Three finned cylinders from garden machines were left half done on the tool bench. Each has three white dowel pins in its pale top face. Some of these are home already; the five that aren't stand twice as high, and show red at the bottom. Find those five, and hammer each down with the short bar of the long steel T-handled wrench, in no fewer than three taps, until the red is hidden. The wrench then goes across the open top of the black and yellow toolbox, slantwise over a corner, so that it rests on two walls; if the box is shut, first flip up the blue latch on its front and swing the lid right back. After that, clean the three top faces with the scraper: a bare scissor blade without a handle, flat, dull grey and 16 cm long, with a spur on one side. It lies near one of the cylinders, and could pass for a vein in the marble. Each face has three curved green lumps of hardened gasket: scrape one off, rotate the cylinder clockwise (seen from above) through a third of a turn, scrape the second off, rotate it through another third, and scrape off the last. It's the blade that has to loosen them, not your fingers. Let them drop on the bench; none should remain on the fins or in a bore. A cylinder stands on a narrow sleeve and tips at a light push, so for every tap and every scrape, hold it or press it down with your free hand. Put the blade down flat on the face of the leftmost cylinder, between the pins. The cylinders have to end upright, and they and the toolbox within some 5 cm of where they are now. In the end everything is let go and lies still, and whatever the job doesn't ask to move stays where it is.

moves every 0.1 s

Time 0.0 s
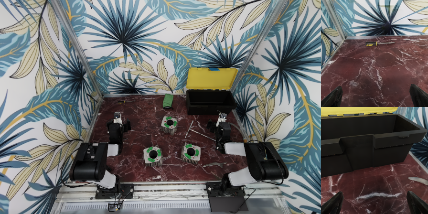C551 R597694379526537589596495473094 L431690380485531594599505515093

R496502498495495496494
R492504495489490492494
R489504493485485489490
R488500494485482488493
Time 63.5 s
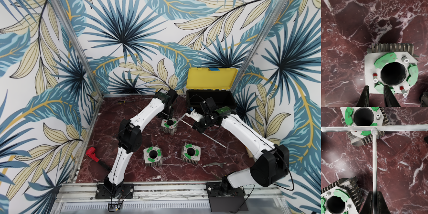C551 R549678357468591526565501576007 L507685379508598519597497476020

R482512515509485508494
R484513512507488507494
R485513510505490507494
R486512509504491507494
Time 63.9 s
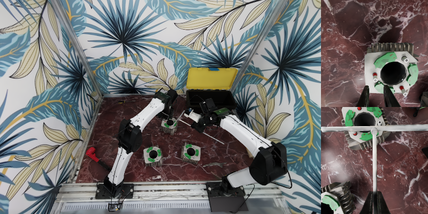C551 R548681361464589529558496582007 L507685379508598519597497476020

R486512508504491507494
R487512507504492507494
R486512506504492507494
R487509504503493507494
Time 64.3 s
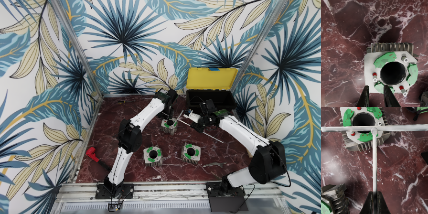C551 R548684362463587531554493584007 L507685379508598519597497476020

R487506503502494507494
R487504502501495506494
R487505501500496506494
R488505500499496506494
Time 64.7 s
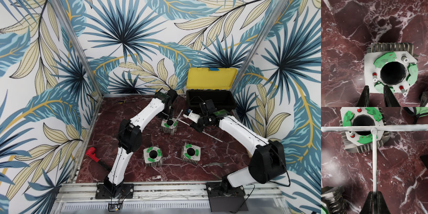C551 R547684363461586532553492585007 L507685379508598519597497476020

R490505499499496506494
R492502499499497504494
R495500499500498503494
R497499500
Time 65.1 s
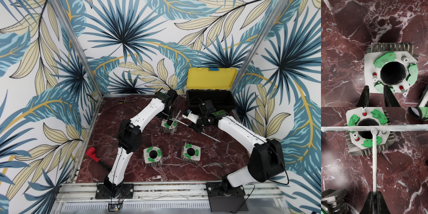C551 R545685363456585530550495586007 L507685379508598519597497476020

hold
hold
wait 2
R501500500 L499507500498500501500
R500499501 L500513500497500502500
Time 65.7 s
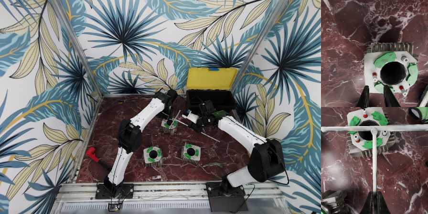C551 R544685363456584530550495586007 L507685379508598519597497476020

R500499502 L499516500497500503500
R500499502 L499518499496500503500
R500499502 L498516499497500503500
R500498502 L498514499497500502500
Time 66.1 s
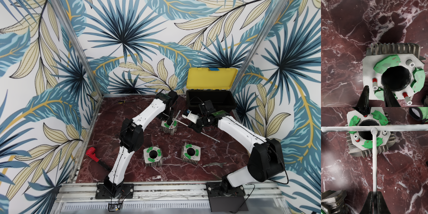C551 R544685363456584530550496586007 L508689379506599516597498476020

R500497502 L499512499497500502500
R500497502 L499513499497500502500
R500497502 L499514499497500502500
R500496502 L498513499497500502500
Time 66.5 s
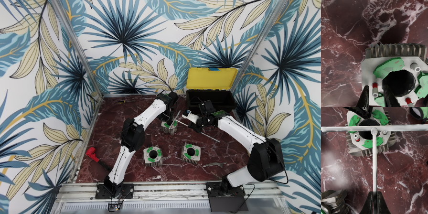C551 R544686363456585529550496586007 L508692379504599514597499476020

R500496502 L498509499
R500498502 L498506499
L498504499
L498504499
L498504499
L498504499
L498504499
L498504499
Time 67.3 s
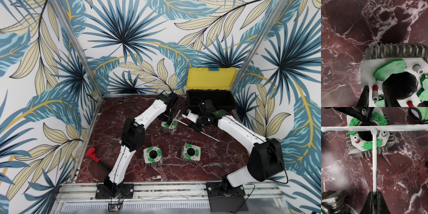C551 R544685364456584530550496586007 L508693379504599513597499476020

L499503499
L499502500
L499502500
L499502500
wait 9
L499501499500500500481
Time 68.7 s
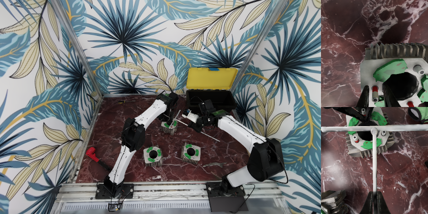C551 R544685364456585530550495586007 L507693379503599513597500476014

L499501499500500500481
L501501499500500500493
L501501499500500500494
L500501499500500500494
L500501499500500500494
R500499500
hold
R500512499496500499494
R500525499492500497494
